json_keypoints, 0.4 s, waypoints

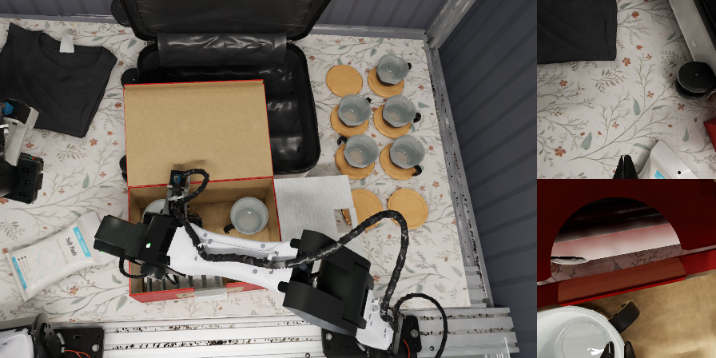R 232 72 62, 57 -8 -82, -14 -99 1, 8. L 292 306 182, 54 -15 -83, -26 -97 1, 0. Camera 1 7 886, 35 -13 -93, -4 -99 12
{"right": {"points": [163.9, 82.0, 160.5, 234.0, 86.0, 62.2, 230.2, 58.2, 62.4]}, "left": {"points": [226.9, 323.9, 281.5, 289.1, 296.1, 182.2, 294.3, 315.4, 182.1]}}

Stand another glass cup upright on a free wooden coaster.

{"right": {"points": [159.4, 71.0, 228.2, 228.2, 71.2, 129.4, 225.7, 51.4, 129.6]}, "left": {"points": [226.7, 323.7, 281.4, 289.0, 296.0, 182.2, 294.3, 315.3, 182.1]}}
